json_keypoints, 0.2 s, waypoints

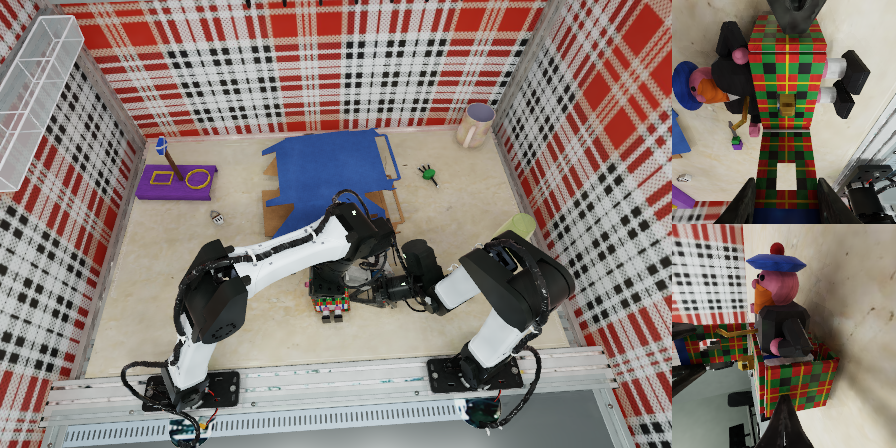R 180 -57 49, -2 93 -35, 6 -35 -93, 0. L 185 30 118, 0 33 -94, -100 1 0, 45. Camera -111 3 874, 51 -3 -86, -6 -100 0
{"right": {"points": [182.2, -169.1, 91.1, 179.5, -53.3, 57.8, 180.8, -60.4, 39.2]}, "left": {"points": [185.5, -9.5, 231.6, 153.0, 30.3, 118.4, 217.9, 29.8, 118.1]}}

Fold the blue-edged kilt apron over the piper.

{"right": {"points": [184.4, -169.1, 91.9, 181.4, -53.2, 59.4, 182.9, -60.1, 40.7]}, "left": {"points": [186.3, -9.7, 232.1, 158.8, 32.1, 119.5, 214.7, 31.6, 119.5]}}
